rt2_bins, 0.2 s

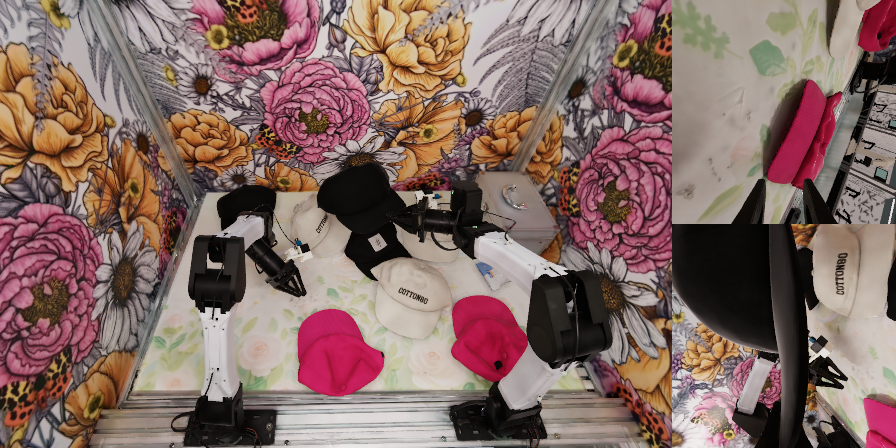R 423 -87 243, 36 90 -22, -19 -16 -97, 5. L 309 160 64, -46 -66 -60, -33 -50 80, 28. Camera -133 58 866, 65 0 -76, -2 -100 -1

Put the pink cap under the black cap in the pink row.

0 128 128 128 128 128 128 255 131 146 137 128 112 140 179
